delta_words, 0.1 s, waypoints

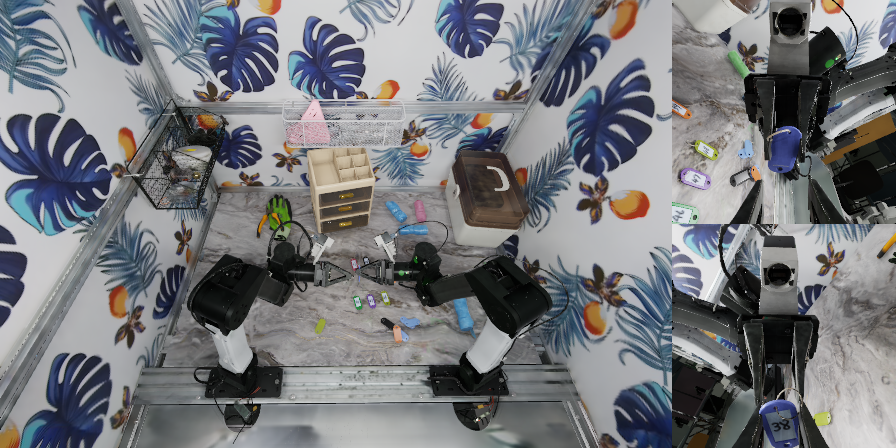R 73 723 390, -100 4 1, 4 82 58, 24. L 32 727 381, 100 4 -7, 0 -84 -55, 32. Camera 892, 0 79 62, 100 0 0

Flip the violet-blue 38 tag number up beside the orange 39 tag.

R right 35 down 43 away 24 tipnear 4 cw 7 tipright 26 close 11 L left 30 down 25 near 29 tipnear 1 ccw 1 tipleft 19 open 1
